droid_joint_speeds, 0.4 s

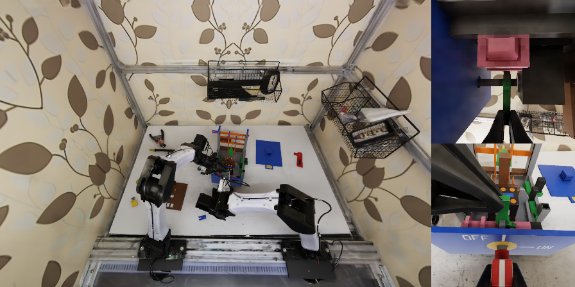R joints 73 117 77 -40 59 74, 256 30 95, 85 -16 -51, -16 -99 4, 16. L joints -21 112 76 -36 58 -109, 328 33 120, -15 -85 -50, 98 -18 1, 7. Camera -127 70 889, 63 1 -78, 1 -100 -1

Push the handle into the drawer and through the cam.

[0.01, 0.01, 0.02, -0.03, 0.00, 0.02, 1.00, 0.00, 0.01, 0.02, -0.03, 0.00, 0.01, 1.00]
